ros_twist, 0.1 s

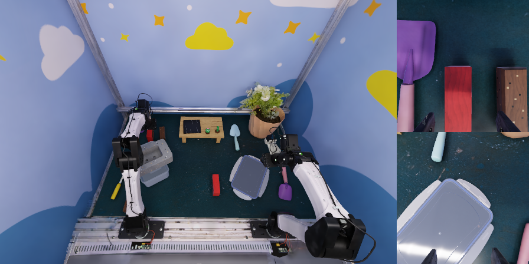R 287 -302 163, 49 8 -87, 17 -99 1, 48. L 552 353 88, 41 7 -91, 13 -99 -2, 57. Camera -121 65 880, 63 -2 -78, -1 -100 2

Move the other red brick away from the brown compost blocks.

right_twist: {linear: {x: 0.000, y: 0.000, z: 0.000}, angular: {x: 0.00, y: 0.00, z: 0.00}}
right_gripper: {position: 0.048}
left_twist: {linear: {x: 0.006, y: 0.000, z: 0.006}, angular: {x: 0.02, y: -0.01, z: 0.02}}
left_gripper: {position: 0.056}
